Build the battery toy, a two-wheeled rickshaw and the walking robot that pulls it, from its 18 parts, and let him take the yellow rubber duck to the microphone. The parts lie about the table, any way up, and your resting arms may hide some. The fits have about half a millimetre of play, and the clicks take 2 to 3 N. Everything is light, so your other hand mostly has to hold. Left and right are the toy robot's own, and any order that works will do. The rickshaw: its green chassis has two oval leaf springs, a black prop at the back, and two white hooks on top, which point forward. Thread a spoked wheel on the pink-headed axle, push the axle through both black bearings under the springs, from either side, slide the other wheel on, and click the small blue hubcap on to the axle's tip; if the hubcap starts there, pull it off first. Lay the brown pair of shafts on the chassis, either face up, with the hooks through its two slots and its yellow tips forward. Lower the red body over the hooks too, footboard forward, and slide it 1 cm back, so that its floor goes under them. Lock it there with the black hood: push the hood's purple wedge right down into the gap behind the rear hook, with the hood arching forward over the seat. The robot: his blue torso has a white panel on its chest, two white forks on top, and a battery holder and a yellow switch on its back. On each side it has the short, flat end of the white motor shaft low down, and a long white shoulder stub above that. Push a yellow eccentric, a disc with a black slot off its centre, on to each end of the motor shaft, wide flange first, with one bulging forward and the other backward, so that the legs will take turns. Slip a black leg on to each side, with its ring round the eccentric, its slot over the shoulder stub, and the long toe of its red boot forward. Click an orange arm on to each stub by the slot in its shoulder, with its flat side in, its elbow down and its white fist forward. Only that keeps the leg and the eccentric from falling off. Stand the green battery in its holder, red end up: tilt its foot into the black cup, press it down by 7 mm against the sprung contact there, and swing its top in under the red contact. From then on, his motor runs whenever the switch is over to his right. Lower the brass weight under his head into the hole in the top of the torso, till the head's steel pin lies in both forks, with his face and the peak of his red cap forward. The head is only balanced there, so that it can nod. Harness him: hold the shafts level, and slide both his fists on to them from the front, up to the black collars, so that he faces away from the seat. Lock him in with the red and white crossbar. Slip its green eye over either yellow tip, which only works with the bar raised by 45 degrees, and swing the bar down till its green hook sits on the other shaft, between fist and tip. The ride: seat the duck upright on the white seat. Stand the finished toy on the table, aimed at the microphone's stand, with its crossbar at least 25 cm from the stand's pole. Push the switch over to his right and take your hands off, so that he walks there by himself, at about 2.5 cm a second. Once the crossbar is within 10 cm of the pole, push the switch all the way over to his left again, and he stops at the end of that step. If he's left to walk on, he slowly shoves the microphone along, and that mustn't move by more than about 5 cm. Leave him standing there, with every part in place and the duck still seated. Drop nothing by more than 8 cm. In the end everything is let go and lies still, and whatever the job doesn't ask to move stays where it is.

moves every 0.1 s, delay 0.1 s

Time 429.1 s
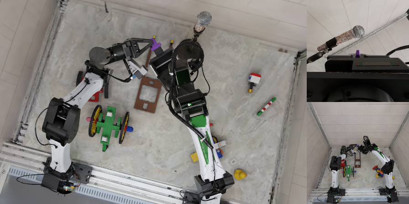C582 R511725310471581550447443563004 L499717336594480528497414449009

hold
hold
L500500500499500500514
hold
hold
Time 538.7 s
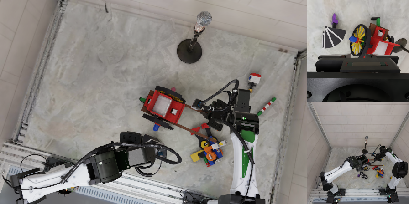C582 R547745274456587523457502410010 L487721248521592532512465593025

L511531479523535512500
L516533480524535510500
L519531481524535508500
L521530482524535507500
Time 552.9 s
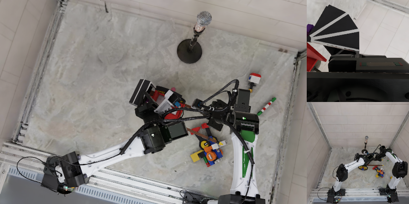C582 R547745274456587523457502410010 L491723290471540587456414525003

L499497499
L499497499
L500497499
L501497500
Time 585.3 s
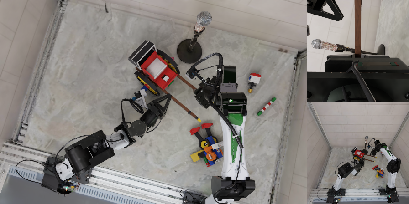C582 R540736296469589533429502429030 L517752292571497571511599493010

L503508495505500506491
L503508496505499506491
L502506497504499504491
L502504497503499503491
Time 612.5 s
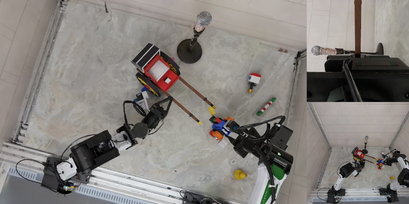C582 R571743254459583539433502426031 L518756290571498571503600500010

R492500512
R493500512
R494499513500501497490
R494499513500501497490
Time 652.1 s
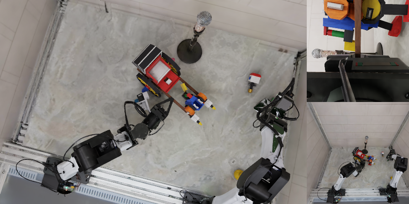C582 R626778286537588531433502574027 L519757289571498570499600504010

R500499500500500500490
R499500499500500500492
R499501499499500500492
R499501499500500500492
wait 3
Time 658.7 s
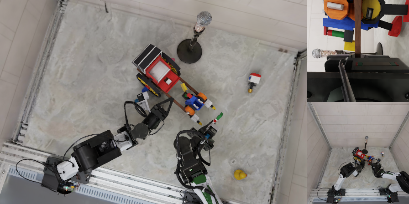C582 R556746265566526570427501569009 L519757289571498570499600504010

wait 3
R497499502
R495500503
R494501504
R494504504
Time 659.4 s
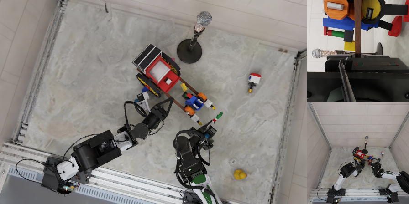C582 R555745266566526570427500569009 L519757289571498570499600504010

R494505504
R494504504500500499492
R496504502
R499503500
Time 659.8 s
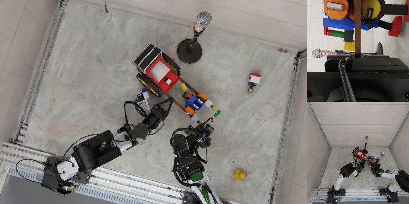C582 R553746267566526570427500568009 L519757289571498570499600504010

hold
hold
R500502500
R500502500
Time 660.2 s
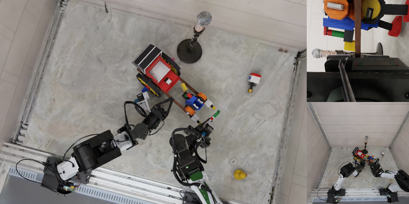C582 R553746267566525570427500569009 L519757289571498570499600504010

R500503500
R500503499
R500503499
R500503499
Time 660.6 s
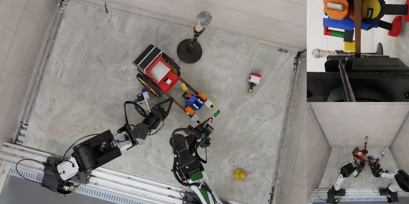C582 R553746267566525571427499569009 L519757289571498570499600504010

R500503499
R500503499
R500503499
R500503499
R500503499
R500503499
R500503499
R500503499
R500503499
R501503499
R501502499
R501502499
R501502499
R501502499
R501502499
R501503499
R501503499
R501503499
R501502499
R501502499
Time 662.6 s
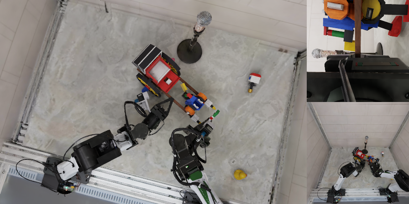C582 R553746268566525571427500569009 L519757289571498570499600504010

R501502499
R501502499
R501502499
R501502499
R501502499
R501502499
R501502499
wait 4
R499500501
R498500503
R495500505
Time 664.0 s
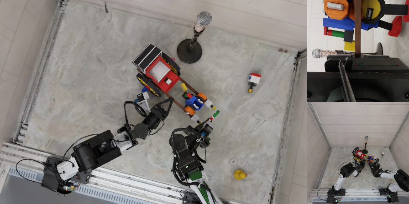C582 R553747267566525570427500569009 L519757289571498570499600504010

R492498508
R490495510
R489492511
R487492511502499503492
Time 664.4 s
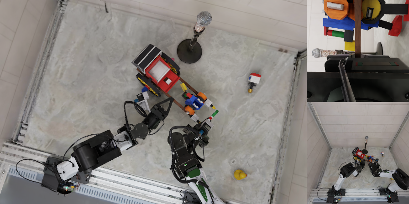C582 R553749268568525569428504569009 L519757289571498571499600504010

R486492512502499503492
R484493513502498504492
R483493513503498504492 L501500498
R484493512504497505492 L502500497
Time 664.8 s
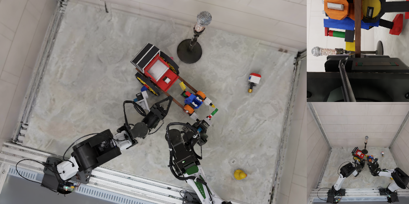C582 R552748269570525567430507571009 L518757290570498571499600504010

R484494511504496506492 L502500496
R484494511504495507492 L502500496
R484494511504495507492 L502500496
R484494511504495507492 L502500496
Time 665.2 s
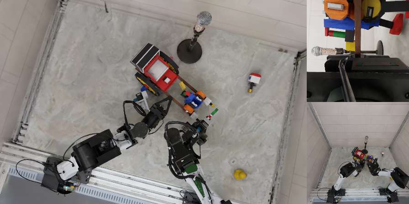C582 R552748270571524566431507572009 L518757290570498572499600504010

R484494511504495507492 L502500496
R484494511504494507492 L502501496
R484494511504494507492 L502500497
R484494511504494506492 L502500497
R485494511504494506492 L502500497
R485494511504494506492 L502500497
R485494511504495507492 L502501497
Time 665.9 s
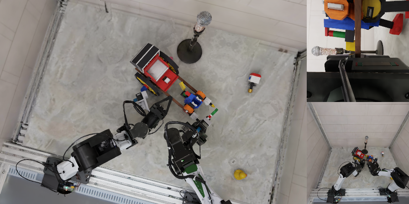C582 R552748269571524566431507572009 L518757290570498572499600504010

R485494511504495507492 L502500497
R485494511504495507492 L502501497
R485494511504495507492 L502501497
R485494511504495507492 L502500497
R485494511504494507492 L502500497
R485494511504494507492 L502500497
R485494511504495507492 L502500497
R485494511504495507492 L502500497
R485494511504494507492 L502500497
R485494511504495507492 L502500497
R485494511504495507492 L502500497
R485494511504495507492 L502501497
R485494511504495507492 L503501497
R489495509503496505492 L502500498
R493496506502497504492 L502500498
R497497503502498502492 L503500498
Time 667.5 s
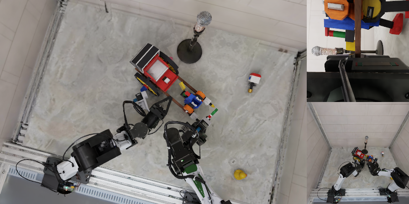C582 R552748269571524566431508572009 L518757290570498572499600504010

R499498500501499502492 L503500498
R500499500 L503501498
R502498498 L503501498
R504498496502498502492 L503500498
R505497495502498502492 L503500498
R506495495502496504492 L502500498
R506493496503494506492
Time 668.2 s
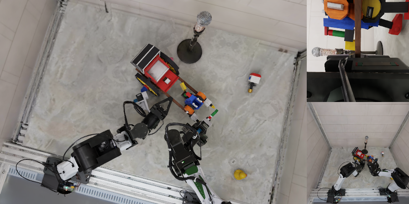C582 R552749268570525567430506571009 L518757290570498571499600504010

R505493498503495505492
R504493499503497503492 L500500502
R503496500 L499500504
R505498498 L497500505
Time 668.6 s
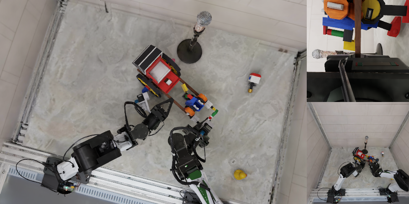C582 R552747268565527571426500568009 L519757288572498570499600504010

R505498497 L497500505
R506498497 L498500505
R506498497 L497500505
R507498497 L498500505
R506498497 L497500505
R506498497 L497500505
R506498497 L497500505
R507498497 L497500505
R507498497 L498500505
R506498497 L498500505
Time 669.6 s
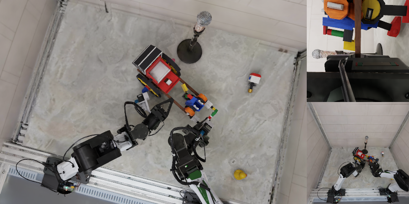C582 R552747268565527572426500567009 L519757288572498570499600504010

R506498497 L498500505
R506498497 L498500505
R506498497 L498500505
R505499497 L498500505
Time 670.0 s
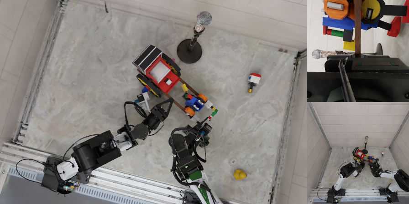C582 R552747268564527572425499567009 L519757288572498570499600504010

R504500498 L498500504
R504500498 L499500503
R504500498
R504500498
R504500498
R504500498
R504500498
R503500498
R502500498
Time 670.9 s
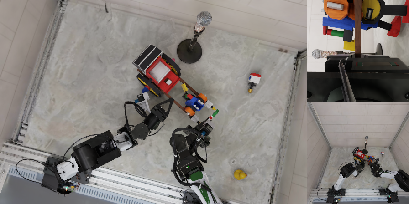C582 R553747268565526572426500567009 L519757289572498570499600504010

hold
hold
hold
hold
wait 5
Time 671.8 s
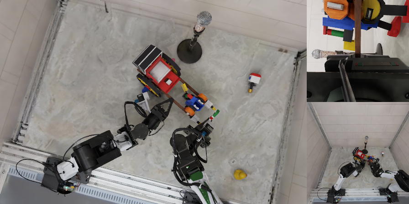C582 R553746268565526571426500568009 L519757289572498570499600504010

hold
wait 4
R500502498499501500492
R501503496500502500492
R501502497
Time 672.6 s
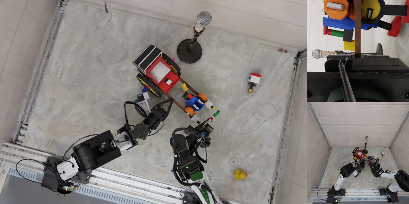C582 R553747267566526570427501568009 L519757289572498570499600504010

R501501498
hold
hold
hold
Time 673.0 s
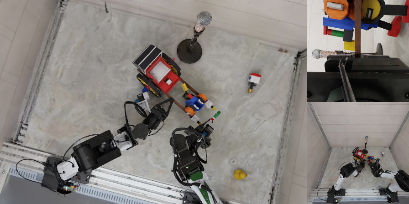C582 R554747267567526570428501569009 L519757289572498570499600504010

hold
R498501500
R497501500500499500492
R497501501
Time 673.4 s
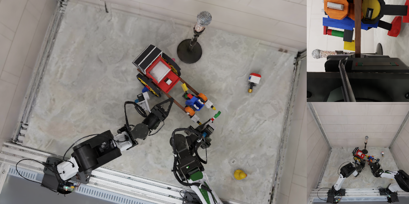C582 R554747267567526569428500570009 L519757289571498570499600504010

R497501501
R498500501
R498500501
R498500501
R498500501
R498500501
R498500501
R498500502
R498500502
R498500501
R498500501
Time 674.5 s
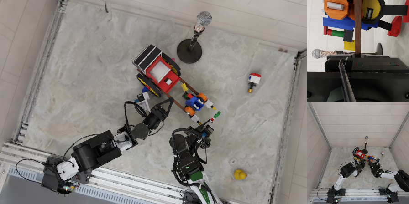C582 R554747266567525570428500569009 L519757289571498570499600504010

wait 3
R498500502
R497500504
R495500505
R494500507
R491499510
R490498512
R492498509
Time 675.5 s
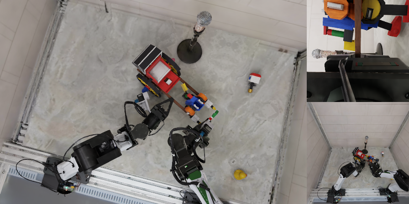C582 R552747268566526570427501568009 L519757289571498570499600504010

R493499508
R494500507
R492500509
R491500509
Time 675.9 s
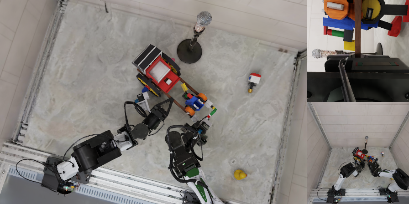C582 R550747270567525570427501569009 L519757289571498570499600504010

R491500509
R493501507
R495500505
R497500504
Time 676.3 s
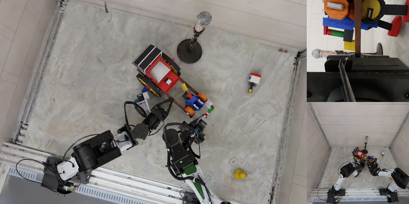C582 R548747271566525570427501568009 L519757289571498570499600504010

R498500503
R498500503
R498500503
R498500503
R498500503
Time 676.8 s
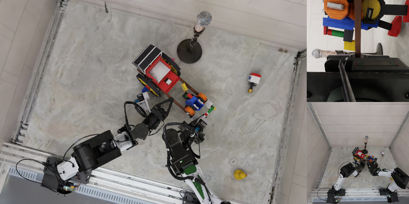C582 R548747271567525570427501569009 L519757289571498570499600504010

R498500503
R498500502
R499501502
R499501501
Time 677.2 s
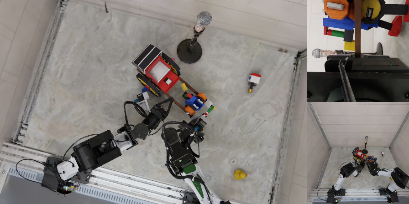C582 R548747272567525570428502569009 L519757289571498570499600504010

R499501501
R499501501
R499500501
R499501501
R499500501
R499500501
R499501501
R499500501
R499500501
R499500501
R499501501
R499501501
R499501501
R498500501
R501503503494500506492
R503505504489499511492
R504507504484499515492
R504510503482498519492
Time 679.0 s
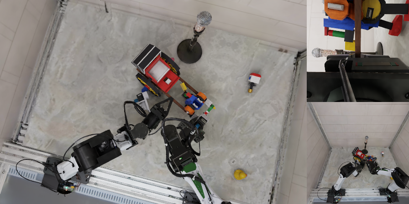C582 R548747273566532568428503569009 L518757290571498571499600504010

R504508498486498514492
R503508496488499513492 L501500498
R503507496489499512492 L501500498
R503507497488500512492 L501500498
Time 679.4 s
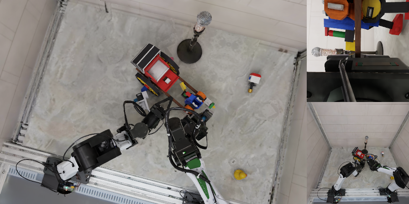C582 R549748275561548563427502569009 L518757290570498571499600504010

R503507497488500512492
R503508497488500512492
R503508497487500512492
R502507497490500508492
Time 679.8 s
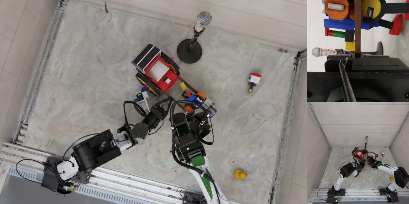C582 R550749275555561557428501569009 L518757290571498571499600504010

R501505496493499505492
R501504496496500503492
R501503497497500502492
R501502498
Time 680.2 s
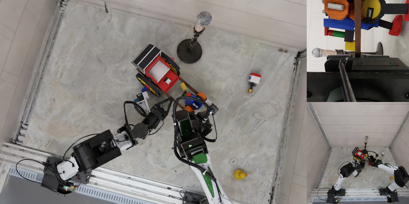C582 R551750275552567553428502569009 L519757289571498570499600504010

R500501498
R500502498
R501502498
R501502499
R501502499
R501501499
R501501499
R501501499
R500501499
R500502499
R500501499
